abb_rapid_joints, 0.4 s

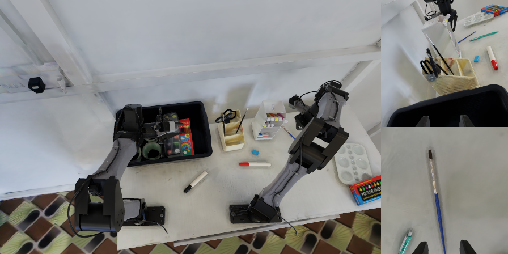R joints -36 120 104 -68 0 -61, 349 -477 97, 8 -4 -100, 42 -90 7, 31. L joints -3 77 45 -8 73 63, 287 57 214, 17 -96 -21, -92 -8 -39, 30. Camera -89 15 900, 49 0 -87, -2 -100 -2
T_ROB_R: MoveAbsJ [-35.9,119.9,104.0,-68.4,-0.1,-61.0], vmax, fine, tool0;
T_ROB_R: g_MoveTo 31.2;
T_ROB_L: MoveAbsJ [-3.4,77.3,45.4,-8.3,72.6,63.0], vmax, fine, tool0;
T_ROB_L: g_MoveTo 29.5;

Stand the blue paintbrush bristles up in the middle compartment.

T_ROB_R: MoveAbsJ [-33.4,127.5,108.9,-74.5,7.3,-61.2], vmax, fine, tool0;
T_ROB_R: g_MoveTo 32.3;
T_ROB_L: g_MoveTo 29.4;
